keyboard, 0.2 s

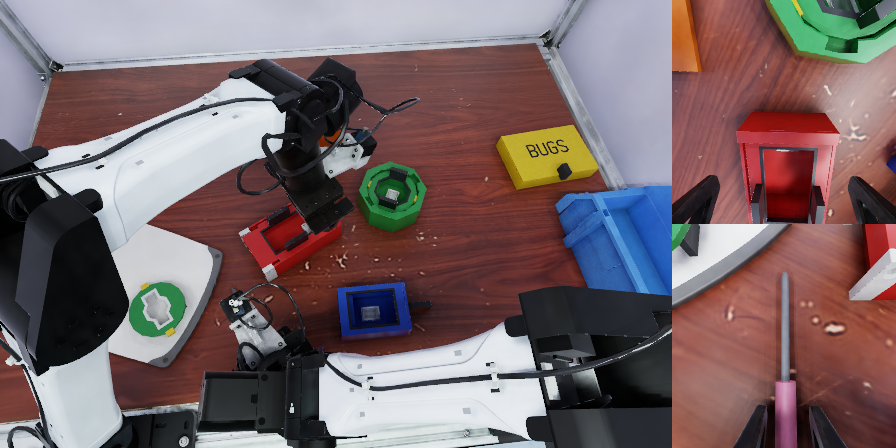R -100 600 93, -33 82 48, 82 -1 58, 29. L -35 532 301, 7 99 9, 58 3 -82, 94. Camera 617, 0 90 44, 100 0 0

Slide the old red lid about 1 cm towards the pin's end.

R> d2 r11 s6 k1 j2 L> a15 r26 w4 i1 q3 l1
